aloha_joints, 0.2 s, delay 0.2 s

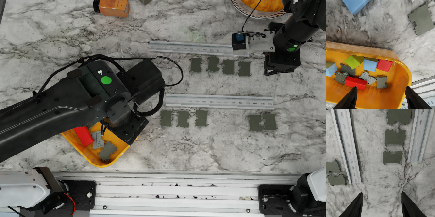R joints 10 102 81 -67 -7 -76, 325 -227 99, 1 11 -99, 100 -7 1, 54. L joints -51 86 63 -70 -7 -16, 166 130 97, 7 11 -99, -57 -81 -13, 70. Camera 7 -6 712, 30 6 -95, 2 -100 -5
[-0.887, 1.500, 1.106, -1.218, -0.118, -0.284, 0.76, 0.167, 1.775, 1.415, -1.171, -0.121, -1.324, 0.59]

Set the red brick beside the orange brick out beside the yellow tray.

[-0.720, 1.371, 1.022, -1.336, -0.127, 0.120, 0.76, 0.167, 1.775, 1.415, -1.171, -0.121, -1.324, 0.59]
